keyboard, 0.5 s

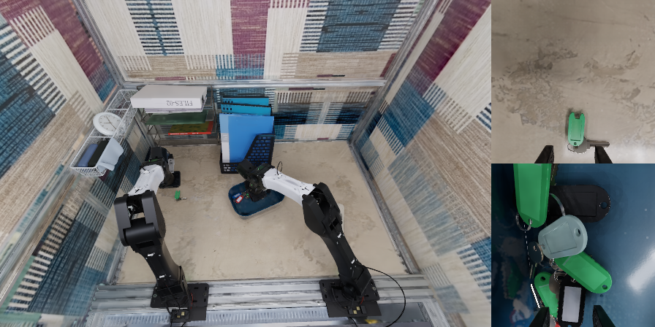R 32 857 492, -6 97 24, 45 24 -86, 36. L -339 803 518, -7 93 35, 99 4 10, 34. Camera 892, -1 78 62, 100 1 0

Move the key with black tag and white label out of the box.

R> f14 w1 l1 x1 L> a1 r5 w1 i1
